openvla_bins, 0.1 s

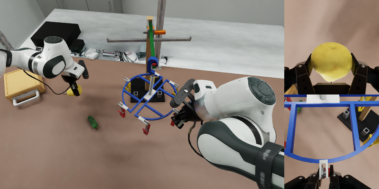R 139 94 640, -34 29 89, 62 -65 44, 18. L -396 -23 925, -7 59 80, 43 74 -51, 69. Camera 839, 0 -57 -82

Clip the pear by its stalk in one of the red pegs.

122 132 126 128 136 140 0 128 128 128 128 128 128 85
